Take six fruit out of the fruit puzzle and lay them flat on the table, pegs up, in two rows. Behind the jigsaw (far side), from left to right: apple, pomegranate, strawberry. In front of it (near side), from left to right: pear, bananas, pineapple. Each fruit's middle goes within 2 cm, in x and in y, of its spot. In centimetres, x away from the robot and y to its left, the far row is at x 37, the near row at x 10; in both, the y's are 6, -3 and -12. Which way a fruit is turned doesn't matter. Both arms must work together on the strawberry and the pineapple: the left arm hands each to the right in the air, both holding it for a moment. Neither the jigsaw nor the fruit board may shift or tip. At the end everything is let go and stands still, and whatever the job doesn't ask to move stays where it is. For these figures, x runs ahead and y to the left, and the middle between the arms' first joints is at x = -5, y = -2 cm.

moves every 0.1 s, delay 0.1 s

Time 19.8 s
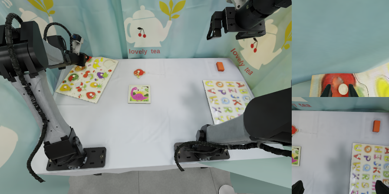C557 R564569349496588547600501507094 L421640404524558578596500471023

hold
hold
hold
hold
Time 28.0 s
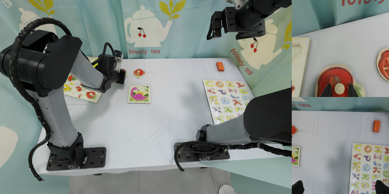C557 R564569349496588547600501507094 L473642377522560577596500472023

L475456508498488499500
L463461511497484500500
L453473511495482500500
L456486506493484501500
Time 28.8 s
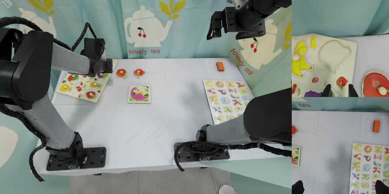C557 R564569349496588547600501507094 L453631381503568573600499498023

L468494510496488501500
L471498510496489501500
L475501508496490501500
L479502506496492501500
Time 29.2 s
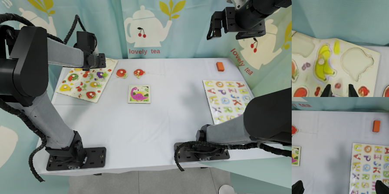C557 R564569349496588547600501507094 L444630384494571570600499510023

L484499504498494501500
L487499506499494501500
L489499507499494500500
L489500509499494500500
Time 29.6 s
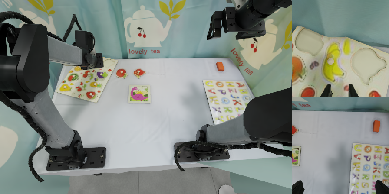C557 R564569349496588547600501507094 L440632385490573568599500515023

L489500509499494501500
L489500508499493501500
L490499507499494501500
L491498506500495501500
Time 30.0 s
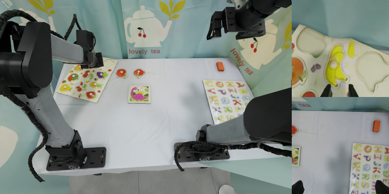C557 R564569349496588547600501507094 L439634387487574565598500519023

L493496504500497501500
L493495504
L494494504
L494494504
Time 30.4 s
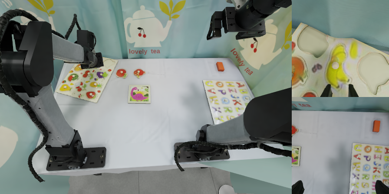C557 R564569349496588547600501507094 L438634387486575565598500521023

L495495504
L495496503
L497497502
hold
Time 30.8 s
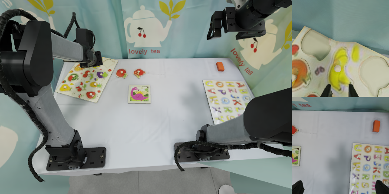C557 R564569349496588547600501507094 L437633388485574565597500522023

hold
hold
hold
L498506505
L497511510
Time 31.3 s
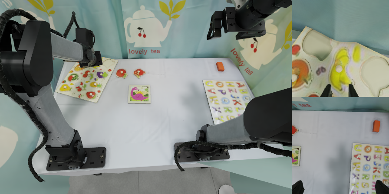C557 R564569349496588547600501507094 L436633388484575565597501523023

L496513512
L497510513
L498504513503501500500
L500499512504501500500
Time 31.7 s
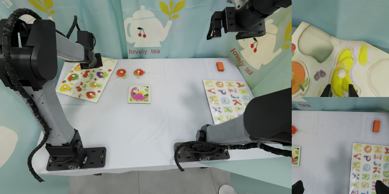C557 R564569349496588547600501507094 L435639390483577562597502524023

L500499510504501500500
L501501509504502500500
L500502510503502500500
L500503511503502500500
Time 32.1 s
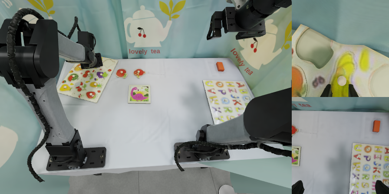C557 R564569349496588547600501507094 L434640391483576563597501524023

L501501510503502500500
L502499508503502500500
L502497506503502500500
L502496506503502500500
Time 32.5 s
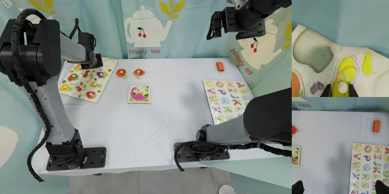C557 R564569349496588547600501507094 L434642393483576563597501525023

L502496505503502500500
L502497505503502500500
L502497504
L502499502
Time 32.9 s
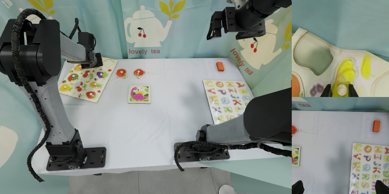C557 R564569349496588547600501507094 L434641394483575564597501525023

L502500500
L502501499
L501502498
L501502498
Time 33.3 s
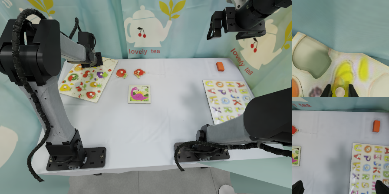C557 R564569349496588547600501507094 L434640395484574566597501523023

L500502498
L500502498
L500502498
L500502498
L500502498
L500502498499500500482
L500502498499500500482
L500502498499500500492
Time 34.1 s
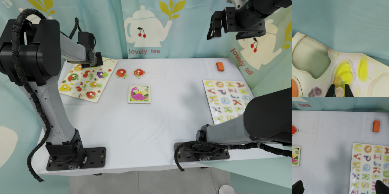C557 R564569349496588547600501507094 L434640395484574566597500523012

L500502498
L500502498
L500502498
L500502498
L500502498
L500491500
L500481501
L500480499
L501479496
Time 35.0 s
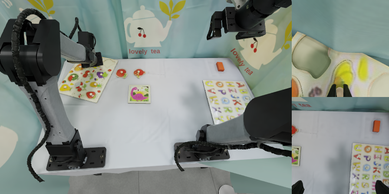C557 R564569349496588547600501507094 L434640394484574565597501523011

L502478495
L502477495
L502477495
L502479497503500500490
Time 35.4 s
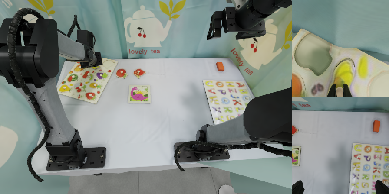C557 R564569349496588547600501507094 L434639392484576563597501523011

L503481500503500500490
L502482502504500500490
L502483503504500500490
L502482503504500500490
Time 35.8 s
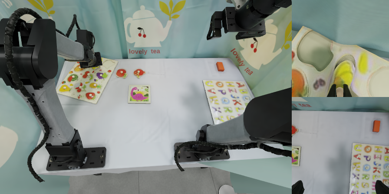C557 R564569349496588547600501507094 L434638391484577562597501523011

L502481504504500500490
L501483504504500500490
L500489503503499500490
L500495502
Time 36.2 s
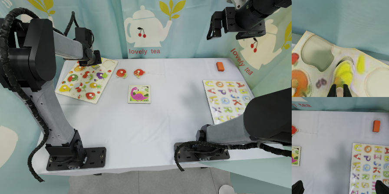C557 R564569349496588547600501507094 L434634391484575564597501523011

hold
hold
hold
hold
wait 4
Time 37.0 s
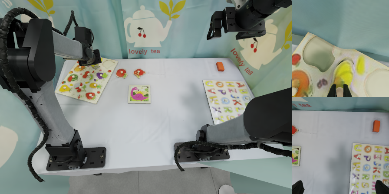C557 R564569349496588547600501507094 L434634391484575565597501524011

hold
L510496490
L519492479
L521492475
L522494468
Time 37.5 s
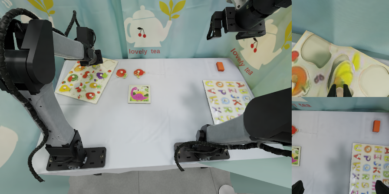C557 R564569349496588547600501507094 L438632389484574565597501523011

L521499466
L523505459
L516505470
L515504470
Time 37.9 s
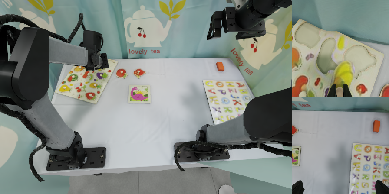C557 R564569349496588547600501507094 L447629380485573566598500521011

L516504468
L520506460498498500490
L515505469
L513506470498497500490
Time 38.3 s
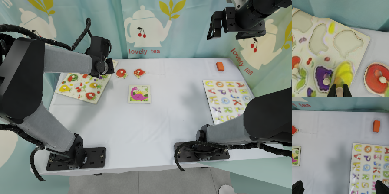C557 R564569349496588547600501507094 L455628371486573567598500521011

L514507468498497501490
L518509460497497502490
L514508468497498502490
L510508469497496502490
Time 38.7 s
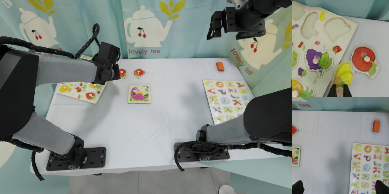C557 R564569349496588547600501507094 L463628363487573567598499519011

L511509466497495502490
L515511458497496502490
L510510467497497502490
L506510468497495503490
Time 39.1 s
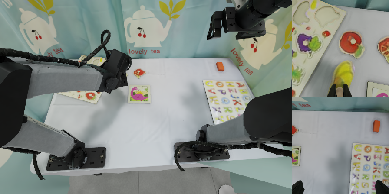C557 R564569349496588547600501507094 L471628354489573568598498519011

L506511467497494503490
L512511460497495504490
L506510468497496503490
L503510468498495504490
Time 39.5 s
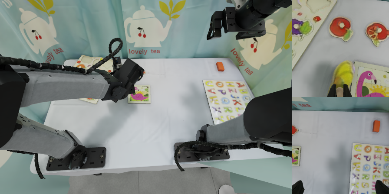C557 R564569349496588547600501507094 L479628345489573567598498518011

L504510467498494504490
L511510461498495504490
L504509471498496504490
L503509474499494505490
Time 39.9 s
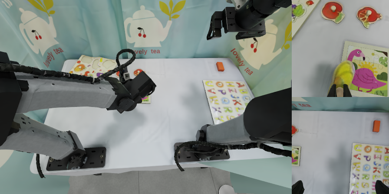C557 R564569349496588547600501507094 L486630335490574567598497518011

L506509473499494505490
L513510467499495506490
L506509475500496506490
L502510476500494506490
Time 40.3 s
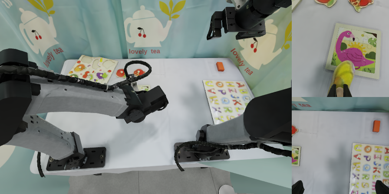C557 R564569349496588547600501507094 L493631326490574566598496519011

L501511477500495506490
L504512476500495507490
L504511477500496506490
L497508485501496507490
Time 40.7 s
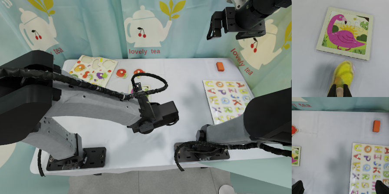C557 R564569349496588547600501507094 L499634318490575566598495520011

L492509490501496507490
L490511493501497508490
L491512493501498508490
L492511494501499508490
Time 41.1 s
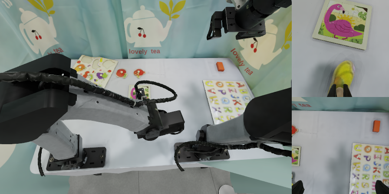C557 R564569349496588547600501507094 L501636314489575565597495523011

L492510495501499507490
L491507498501499507490
L490509499501499507490
L490510500501500507490
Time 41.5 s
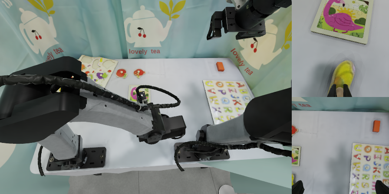C557 R564569349496588547600501507094 L502638313488575565597495524011

L490511500501500508490
L489510500501500508490
L488508500501500508490
L489506501501500507490
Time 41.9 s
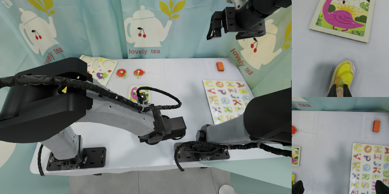C557 R564569349496588547600501507094 L502639313488575565597495524011

L488505501501500507490
L488505500501500507490
L487505500501500508490
L488505500501500508490
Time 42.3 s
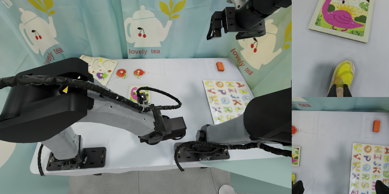C557 R564569349496588547600501507094 L502640313488575565597495524011

L489504500501500507490
L492502499500500504490
L495500499
L496500499
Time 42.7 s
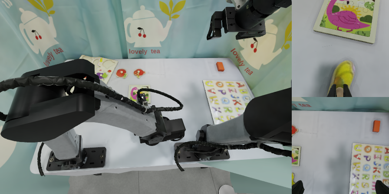C557 R564569349496588547600501507094 L500641313484574566597500524011

L498500499
hold
hold
hold
R500505500497504502469 L500500500500500500514
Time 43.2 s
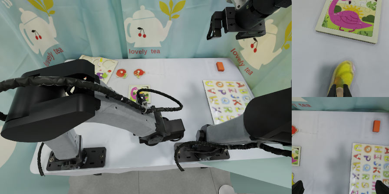C557 R564569349496588547600501507094 L500641313483573566597501524011

R499510500495508505469 L500500500500501500514
R497518501491512507483 L500489500500501500512
R495525501488515509500 L501477500
R492530502486516510500 L495471504496496495500
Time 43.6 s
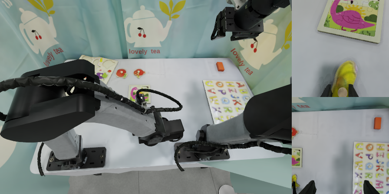C557 R564570350495590544600505500063 L498640312482573566597502524023

R489530502486517510500 L490470508493492490500
R487528502487518510500 L482477512488488487500
R486526503487519510500 L475485514485486486500
R486525504487519510500 L471494511483487487500
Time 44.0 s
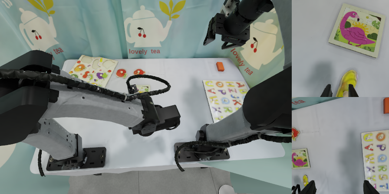C557 R561579351492594534598514485063 L494631316483577561594493534023

R485524506486519510500 L470499509481489487500
R483524505486519510500 L473501508481490486500
R481523505486518511500 L476500509481490484500
R479520504487518511500 L478500509482491483500
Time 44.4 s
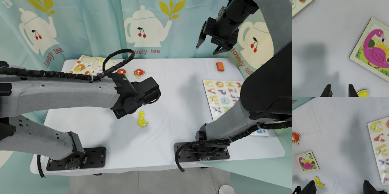C557 R557586354489597524592519466063 L481629322484587546584488553023

R479519505487518511500 L479500509482492482500
R478518505487518511500 L480500509483492482500
R478517506487518512500 L481500510484493481500
R477515507487518512500 L483498512485493480500
